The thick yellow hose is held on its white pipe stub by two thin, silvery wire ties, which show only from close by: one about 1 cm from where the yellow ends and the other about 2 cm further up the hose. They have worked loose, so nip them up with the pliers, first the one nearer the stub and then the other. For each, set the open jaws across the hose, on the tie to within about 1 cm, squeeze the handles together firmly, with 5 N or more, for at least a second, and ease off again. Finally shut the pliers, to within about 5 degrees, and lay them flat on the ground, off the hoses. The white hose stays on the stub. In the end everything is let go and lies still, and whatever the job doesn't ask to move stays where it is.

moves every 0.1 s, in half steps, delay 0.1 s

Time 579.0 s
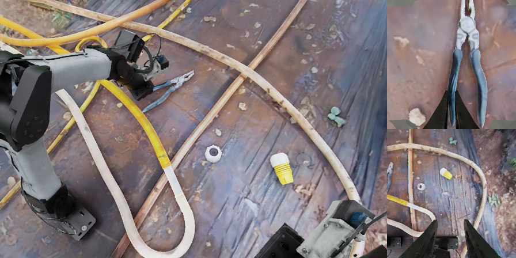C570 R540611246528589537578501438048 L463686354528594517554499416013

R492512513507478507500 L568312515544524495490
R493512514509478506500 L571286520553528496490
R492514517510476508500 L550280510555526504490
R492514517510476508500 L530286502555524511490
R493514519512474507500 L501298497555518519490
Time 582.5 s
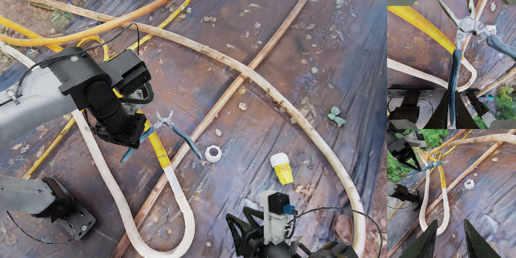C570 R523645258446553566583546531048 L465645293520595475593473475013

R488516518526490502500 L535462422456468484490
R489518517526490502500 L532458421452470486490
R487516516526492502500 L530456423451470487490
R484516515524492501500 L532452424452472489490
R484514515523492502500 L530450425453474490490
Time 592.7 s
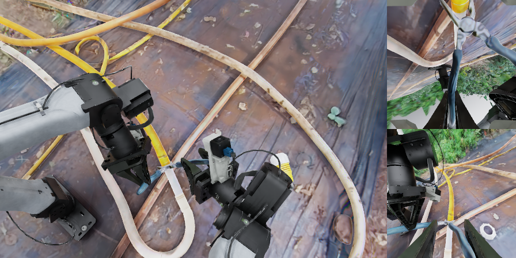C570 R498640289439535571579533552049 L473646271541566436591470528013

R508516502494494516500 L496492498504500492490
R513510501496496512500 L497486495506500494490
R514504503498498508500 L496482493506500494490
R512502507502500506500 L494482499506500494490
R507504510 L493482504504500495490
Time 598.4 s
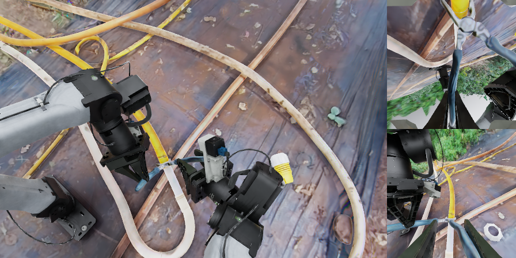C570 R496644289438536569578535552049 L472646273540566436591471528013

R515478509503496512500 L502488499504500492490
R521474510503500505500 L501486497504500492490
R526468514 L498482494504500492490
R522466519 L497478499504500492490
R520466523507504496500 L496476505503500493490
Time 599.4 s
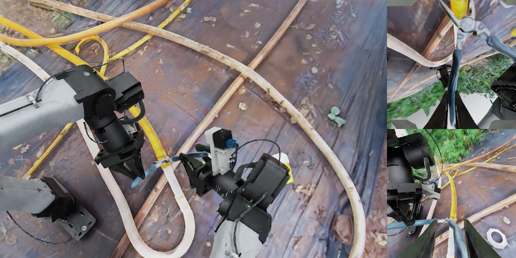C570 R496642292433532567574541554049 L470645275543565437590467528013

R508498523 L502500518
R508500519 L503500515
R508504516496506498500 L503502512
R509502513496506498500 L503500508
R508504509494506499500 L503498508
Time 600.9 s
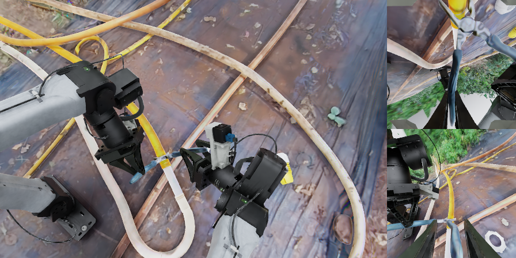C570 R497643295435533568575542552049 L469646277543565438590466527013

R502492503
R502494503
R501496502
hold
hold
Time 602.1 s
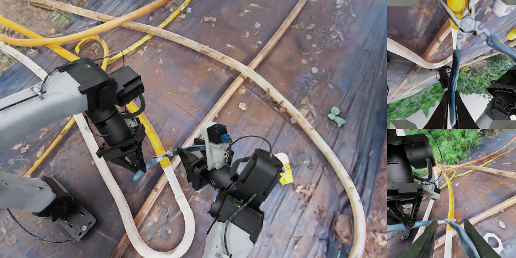C570 R495641295438534571578534553049 L470645278543565438590468529013

R464500471 L511500502499496506490
R461502473497492509500 L516498506500498500490
R455504472495486515500 L520496508501498497490
R447502468498482518500 L524494511501498494490
R441500465497478521500 L525494512502496492490
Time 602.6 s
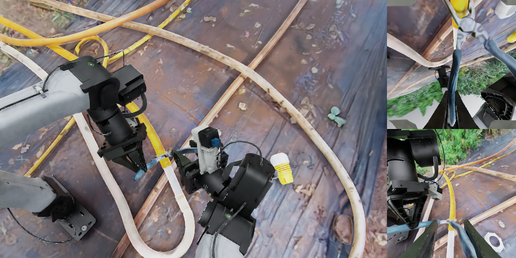C570 R493640294440535572580531552049 L471644278542566437591472531013

R437500462497476524500 L527494511503496491490
R431498461498474526500 L528492513502496489490
R428498459499470527500 L532492515502496489490
R421498456495468529500 L533490517503496486490
R418496456496466531500 L535488517503496486490
R418496456496466531500 L535490517503496486490
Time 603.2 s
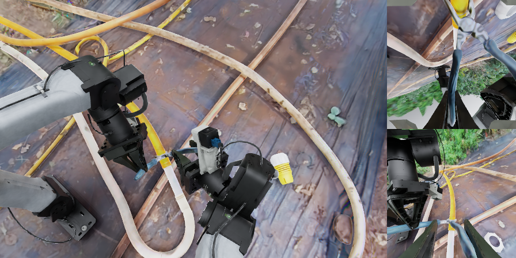C570 R493640294440535572580531552049 L471644278542566437591473532013

R418496456496468531500 L534490516503496486490
R418496456498468530500 L533490517505496485490
R418496456496466531500 L533490517505496485490
R418496456496466531500 L533490517505496485490
R418496456496466531500 L533490517505496485490
R418496456496468531500 L533490517505496485490
R418496456496468531500 L533490517505496485490
R418496456496466531500 L533490517505496485490
R418496456496466531500 L533490517505496485490
R418496456496468531500 L533490517505496485490
R418496456496468531500 L533490517503496486490
R429498461495470529500 L529490515505498485490
R439500466495472529500 L524492511505498485490
R464504478493478526500 L515496505505502485490
R486508490492484524500 L506500498506504487490
R507508500496490519500 L497500492506506487490
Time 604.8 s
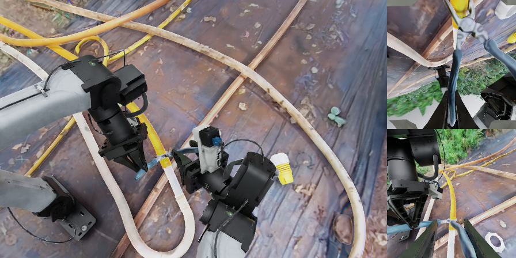C570 R493640294438535570578534552049 L471644278542566437591473531013

R527504508498496511500 L488502486507508488490
R528480503503500505500 L491488479507508488490
R528460496507502500500 L494472473505506489490
R516442485509500499500 L499458469503504493490
R509430477511498498500 L505446468
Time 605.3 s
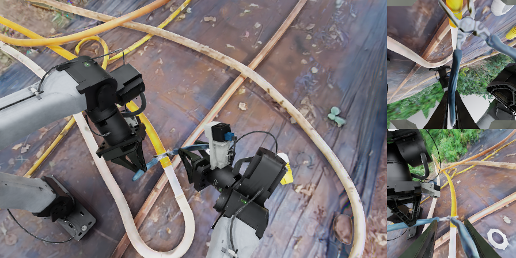C570 R496641294435535567575545549049 L470643278542566438591468528013

R498426475517500486500 L511448473501500497490
R490428473525504476500 L512454478
R477442469526510466491 L510466482497496499490
R467464464524514463491 L509476485495496503490
R456490462515518464490 L508484487494494506490
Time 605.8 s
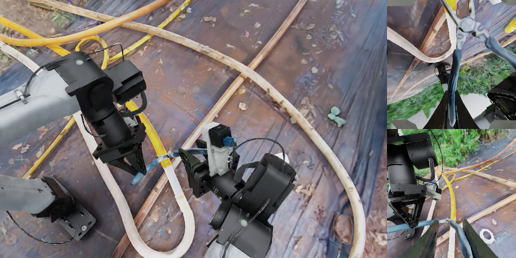C570 R496628290442535573581528551042 L472636275542567439591468527013

R455502465510522465494 L509486489494494506490
R459512467510526465491 L511490491494496506490
R466518470512528463494 L511490491493496507490
R472524473510530465491 L511494491494496509490
R477528477509532466494 L509496492494496509490
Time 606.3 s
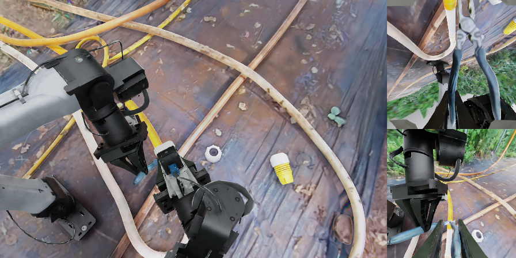C570 R484624284458536583589496546028 L473634275542567439591471530013

R492528484506530472500 L507496493496498508490
R507528488503526479500 L504498492494498506490
R512530482498518489500 L507498496496498505490
R513530477497510495500 L507498496
R516532463497506499500 L507498496
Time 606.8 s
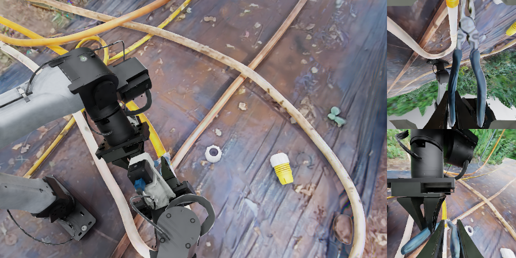C570 R482624282475536590592478534024 L474634275540567438592475531013

R517536453 L505498497498498501490
R515534457 L508496509508502495490
R510528467497498499500 L509492521516506487490
R506526480 L513492537528512481490
R505526485497500499500 L512492552538518477490
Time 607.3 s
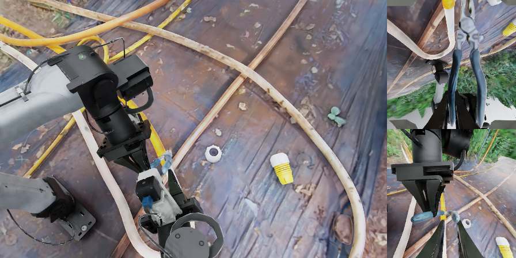C570 R485626276478537590593479531024 L475632276541568440591471530013

R509524489 L512496562544522476490
R513524491498504501500 L509500568547522476490
R516524492497506502500 L510504573549522480490
R516524492496506501500 L510506577550522481490
R518522491498508501500 L512510583554524484490
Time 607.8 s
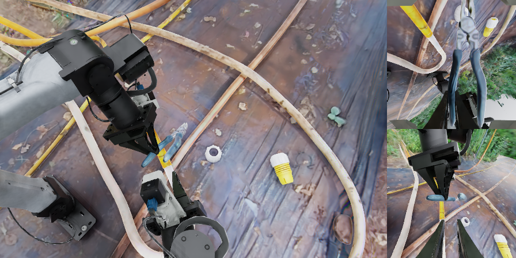C570 R488626275480537591593479529024 L480630288547575455587451508013

R521522491498508501500 L511512586555524485490
R521522491498508501500 L513518589554524488490
R521520491498508501500 L512520595556522490490
R521522491498508501500 L512530602556522494490
R522520490498508501500 L512534605558522498490
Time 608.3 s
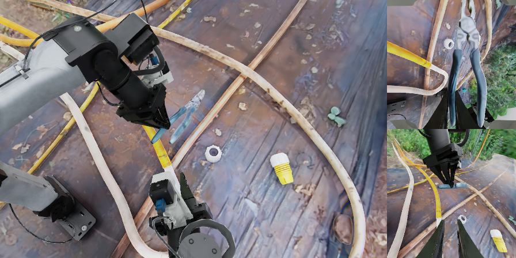C570 R492627275485537592595479524024 L485633303551581471581443483013

R522520490498508501500 L509544612558524500490
R521520491498508501500 L504550615557524503490
R519520490498508501500 L495560620558524508490
R519520490498508501500 L488568620557524510490
R522520490498508501500 L476580616556526516490
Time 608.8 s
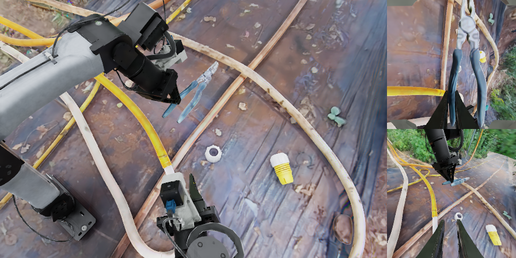C570 R496627274490537593596479518024 L490642325552585492574451455013

R521520488498508501500 L463592611552526521490
R519520490498508501500 L442610601548528529490
R518520491497508499500 L427618593545528532490
R519520490498508501500 L413620586543530536490
R521520488498508501500 L403616578541532537490
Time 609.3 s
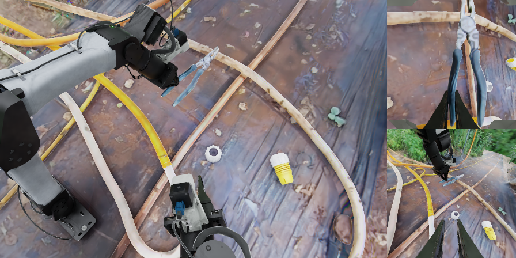C570 R500626274495537593597479513024 L486659347547588512568474432013

R521520488498508501500 L400612563534532537490
R515520490498506501500 L402610550528532539490
R512520490498506501500 L425602528513524534490
R512520490497506499500 L447596511501516528490
R514520488497506499500 L466580499497510521490
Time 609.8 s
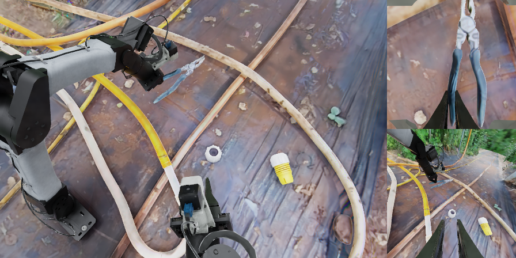C570 R504626273500537593597479508023 L472678359535592520558496418013

R515520490498506501500 L473564499495506515490
R512520490498506501500 L474544500498502511490
R506520491 L478532503499500510490
R504520492 L480520506501498509528
R503520493 L479520504501498509528
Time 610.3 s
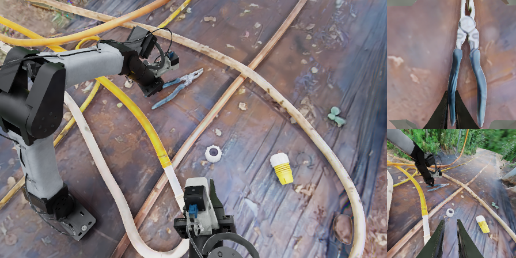C570 R506626272503537593598479505023 L471687358531594515554496416016

R502520492 L477518505503498508520
R500520493 L477516505503498508500
R500520493 L477506501503498508500
R501516494 L477496501504498507500
R501508497 L477466501511498502500
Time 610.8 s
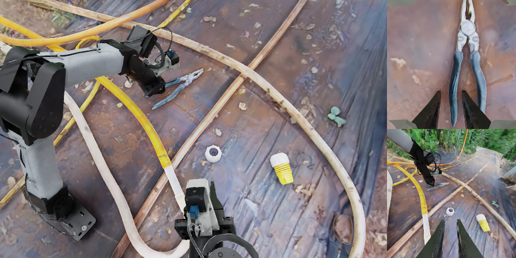C570 R507628272503538593598480505023 L471686358531594516554496416039

L478436503517498501500
L478398503526498495500
L477378501529498493500
L472400494526498495500
L470428491519496500500
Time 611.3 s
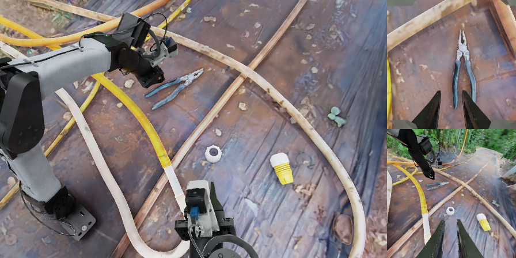C570 R507629271503537593598480505023 L473669361538588529554504416039

L470474487508496504500
L470502487503496508500
L470516487499496510500
L469516489499496510500
L470512491501496509500
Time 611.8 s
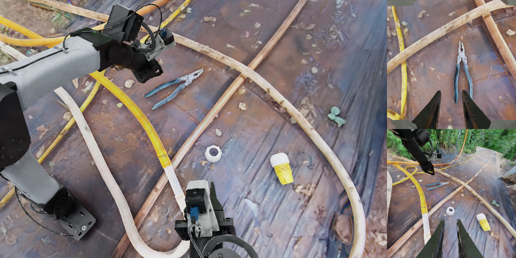C570 R507629271503537593598480505023 L473661361541585534554507416039

L470512491501496509500
L475508495503496508500
L481502500503496505500
L489500502
L495500503
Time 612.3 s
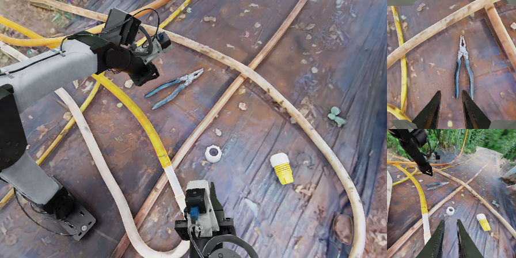C570 R507629271503537593598480505023 L469663359538586534555508417039

hold
hold
hold
hold
hold
